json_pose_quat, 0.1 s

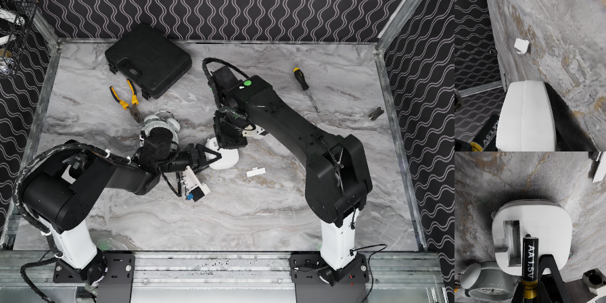R 320 -20 103, -6 29 -96, -97 -23 -1, 13. L 295 0 45, 22 -89 -40, -5 40 -92, 39. Camera 0 -28 852, 37 -1 -93, 0 -100 1
{"right": {"position": [0.320, -0.020, 0.103], "rotation": [0.095, -0.774, 0.615, 0.115], "gripper": 0.013}, "left": {"position": [0.295, 0.000, 0.045], "rotation": [0.080, -0.080, 0.833, -0.542], "gripper": 0.039}}

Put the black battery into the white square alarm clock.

{"right": {"position": [0.333, -0.010, 0.105], "rotation": [0.127, -0.770, 0.616, 0.105], "gripper": 0.000}, "left": {"position": [0.297, 0.001, 0.044], "rotation": [0.084, -0.091, 0.836, -0.534], "gripper": 0.000}}
